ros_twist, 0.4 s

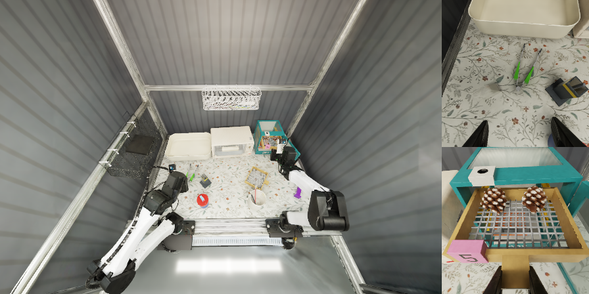R 418 -317 189, 91 -4 -41, -5 -100 -1, 26. L 195 284 208, 70 12 -71, 17 -99 0, 61. Camera -115 49 882, 63 0 -77, -1 -100 -1

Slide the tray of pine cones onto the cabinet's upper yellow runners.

right_twist: {linear: {x: 0.086, y: -0.005, z: -0.007}, angular: {x: 0.01, y: 0.00, z: 0.01}}
right_gripper: {position: 0.000}
left_twist: {linear: {x: 0.000, y: 0.000, z: 0.000}, angular: {x: 0.00, y: 0.00, z: 0.00}}
left_gripper: {position: 0.060}
